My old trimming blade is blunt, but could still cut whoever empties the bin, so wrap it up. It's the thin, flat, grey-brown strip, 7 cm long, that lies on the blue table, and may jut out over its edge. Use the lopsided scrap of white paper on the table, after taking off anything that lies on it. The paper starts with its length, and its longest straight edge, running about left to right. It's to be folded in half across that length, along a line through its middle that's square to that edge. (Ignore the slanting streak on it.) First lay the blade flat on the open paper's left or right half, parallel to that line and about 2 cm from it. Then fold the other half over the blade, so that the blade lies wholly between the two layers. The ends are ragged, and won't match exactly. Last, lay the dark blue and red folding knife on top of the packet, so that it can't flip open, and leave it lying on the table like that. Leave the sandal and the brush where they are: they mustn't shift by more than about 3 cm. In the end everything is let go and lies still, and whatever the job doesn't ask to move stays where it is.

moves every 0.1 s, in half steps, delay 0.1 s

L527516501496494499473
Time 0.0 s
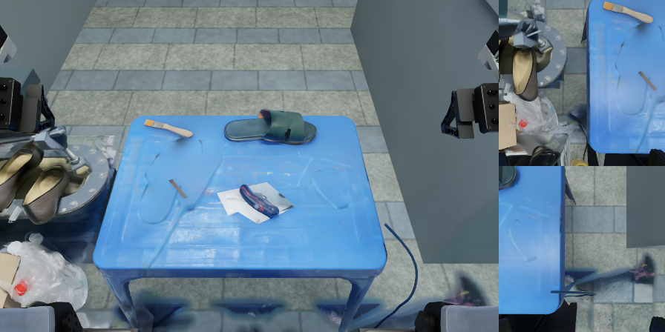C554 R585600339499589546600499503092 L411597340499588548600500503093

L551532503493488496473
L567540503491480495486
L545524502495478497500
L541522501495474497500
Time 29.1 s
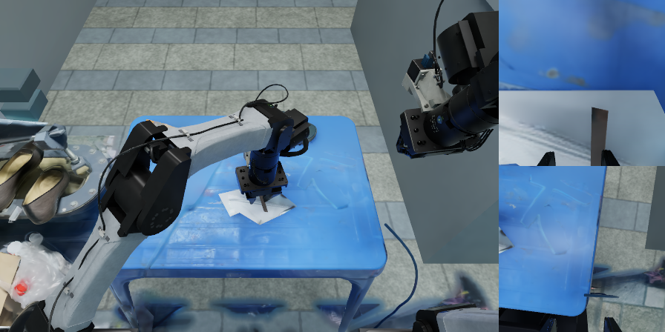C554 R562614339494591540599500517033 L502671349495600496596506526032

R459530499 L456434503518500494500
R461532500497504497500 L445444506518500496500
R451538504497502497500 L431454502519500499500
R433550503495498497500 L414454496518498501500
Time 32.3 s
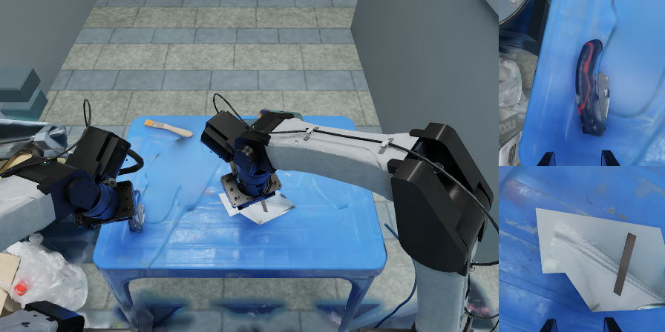C554 R496658340491597522590498544032 L432652332490592538597500526032

R464502505 L499490504
R466502503501498504500 L499492502
R466502503 L499494502
R470500502 L501496502
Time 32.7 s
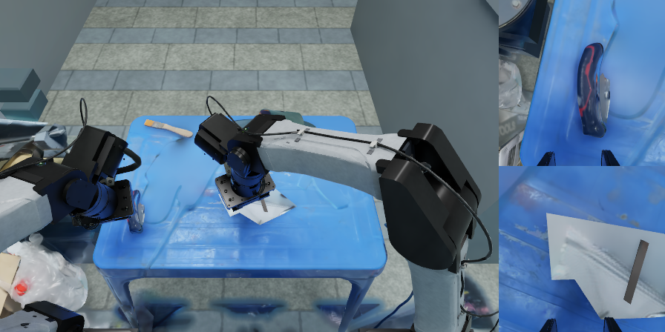C554 R493659341491597522589498545032 L432651333490592539597500526032

R475498502 L501496502
R479496501 L501496502
R479494501 L501496502
R481494501 L501496502
R481494501 L501496502
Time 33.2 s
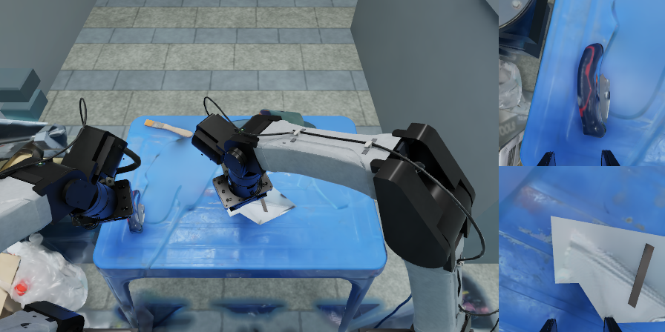C554 R492660341490597522589499545032 L432651333490592539597500526032

R484496500 L501496502
R490498499 L501496502
R496500501 L501496502
L501496502
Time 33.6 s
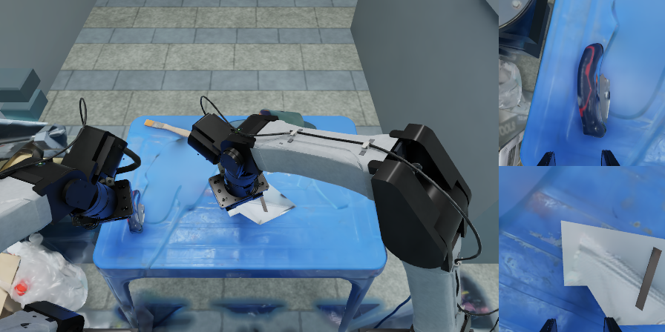C554 R490659340489597522589500545032 L432651333490592539597500526032

L501496502
hold
hold
hold
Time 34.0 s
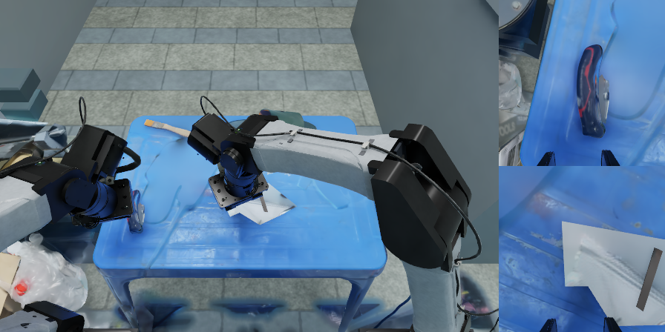C554 R490659340489597523589500545032 L432650333490591539597499526032

hold
R521508514488508497492
R543518526477516494492
R562526533469524492500
R570528541467528491500
R545516526476520496500
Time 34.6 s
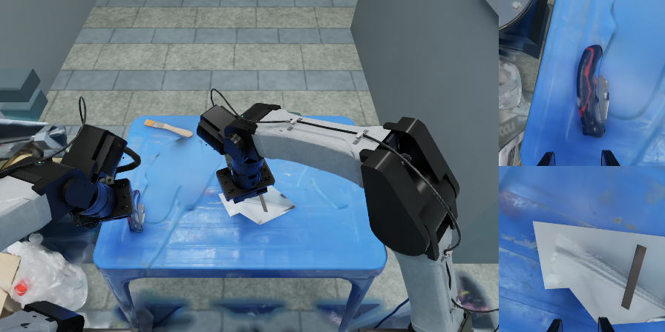C554 R497662345496599510594500535025 L432650333490591539597499526032

R532520519482514497500
R530524512484512498500
R530528510484510498500
R529530508488508497500
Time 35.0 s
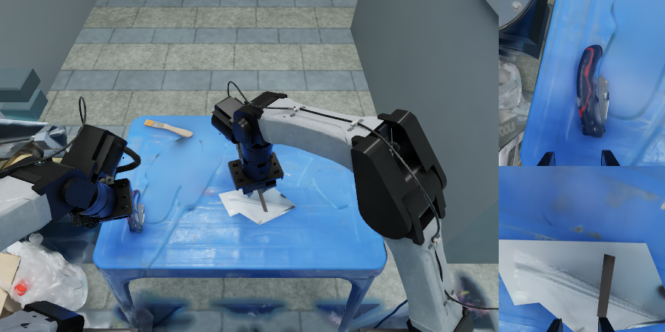C554 R501666349497600503596502529025 L432650333490591539597499526032

R521526506494504498500
R517524498
R516526496
R522532489493500496500
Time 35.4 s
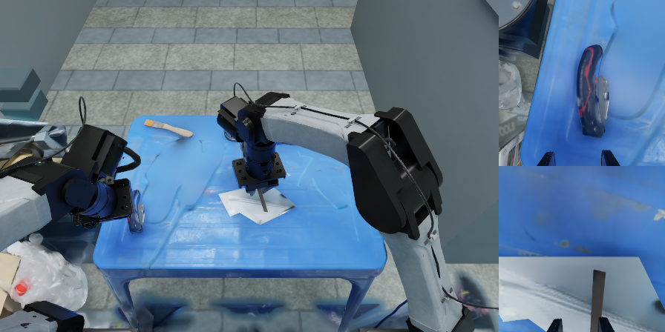C554 R501668351496600503596503527025 L432650333490591539597499526032

R524536486491500494500
R524538486491500494500
R524536488491500494500
R524530488491500494500
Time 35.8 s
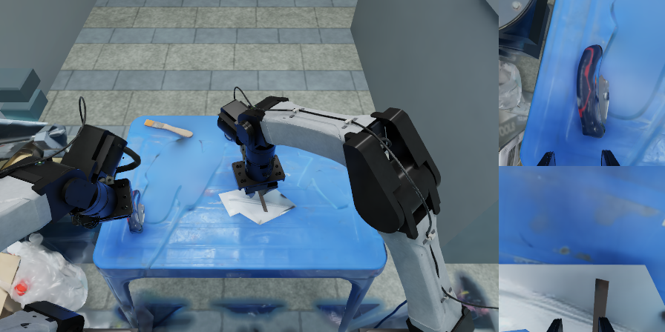C554 R501670350496600502596503527025 L432650333490591539597499526032

R524524488493500494500
R523520490493500494500
R523518490493500494500
R523516490493500494500
